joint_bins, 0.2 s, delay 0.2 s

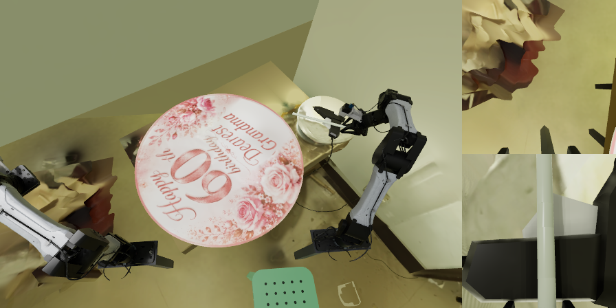R joints -26 133 116 -74 -35 -92, 444 -505 338, 22 53 -82, 91 -42 -2, 33. L joints 53 75 96 -84 7 11, 176 603 563, 37 31 -88, 64 -77 0, 40. Camera -111 19 1245, 45 -3 -89, -7 -100 -1

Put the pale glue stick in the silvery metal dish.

164 103 104 146 162 134 91 128 128 128 128 128 128 109
